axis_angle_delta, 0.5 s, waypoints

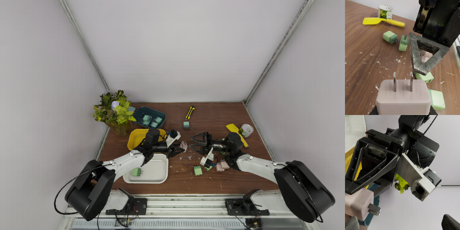R 253 -33 208, 12 99 -1, 2 1 100, 86. L 259 20 145, 14 -94 -31, -95 -22 23, 40. Camera -49 58 799, 64 2 -77, 0 -100 -2

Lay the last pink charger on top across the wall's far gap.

right position: 0.1 -0.1 0.3; rotation: 0.61 -0.52 -0.59 1.3; gripper: 8.7
left position: -0.3 0.3 5.0; rotation: -0.68 -0.61 -0.40 23.8; gripper: 1.9
